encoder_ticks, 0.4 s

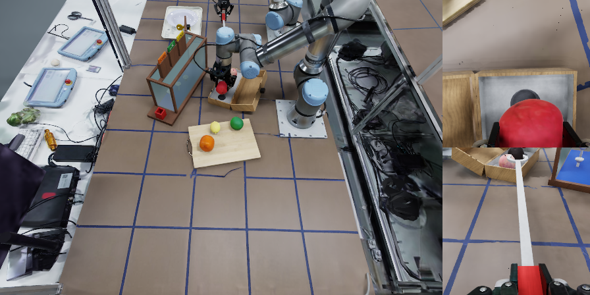R joints 47 -73 116 -86 -53 -153, 432 -372 96, -2 84 -55, 100 4 2, 25. L joints -89 -92 -125 -53 90 -68, 432 247 98, 0 0 -100, 94 -34 0, 61. Camera 457 1128 1017, -2 -49 -87, -100 -2 4
2585,1213,3371,1066,1448,310,25,1033,1000,631,1446,3074,1270,61

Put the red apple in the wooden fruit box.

2585,1213,3371,1066,1448,310,1,1037,995,624,1458,3073,1274,22
